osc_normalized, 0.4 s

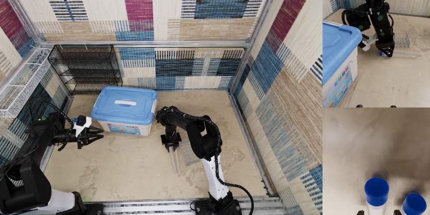R 287 -117 21, -30 -5 -95, 15 -99 0, 28. L 268 206 236, 22 -93 -31, -97 -23 1, 25. Camera -122 -53 886, 63 -2 -77, -3 -100 0

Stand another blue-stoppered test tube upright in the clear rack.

[-0.011, -0.007, -0.040, 0.000, 0.000, 0.000, 0.41, 0.000, 0.000, 0.000, 0.000, 0.000, 0.000, 0.46]
